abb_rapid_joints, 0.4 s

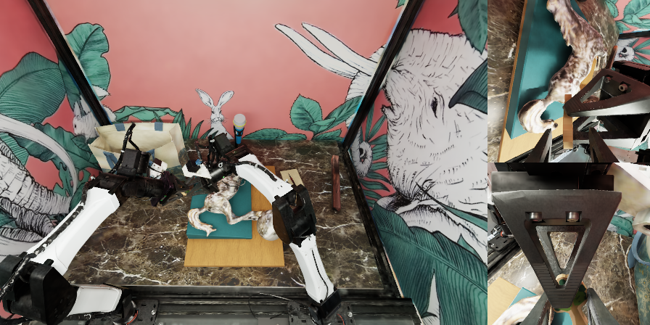R joints 37 129 119 -49 -65 -62, 327 122 213, -36 85 -38, 91 41 8, 34. L joints -12 78 68 -45 32 -46, 312 138 222, 34 -64 -69, 23 -66 72, 37. Camera -123 -61 900, 64 0 -77, 1 -100 1
T_ROB_R: MoveAbsJ [37.0,129.0,118.7,-49.1,-64.9,-61.9], vmax, fine, tool0;
T_ROB_R: g_MoveTo 34.2;
T_ROB_L: MoveAbsJ [-12.2,78.0,68.3,-44.8,32.4,-46.4], vmax, fine, tool0;
T_ROB_L: g_MoveTo 36.6;

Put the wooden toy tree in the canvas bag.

T_ROB_R: g_MoveTo 0.0;
T_ROB_L: MoveAbsJ [-12.2,78.0,68.0,-44.0,30.8,-46.7], vmax, fine, tool0;
T_ROB_L: g_MoveTo 35.5;
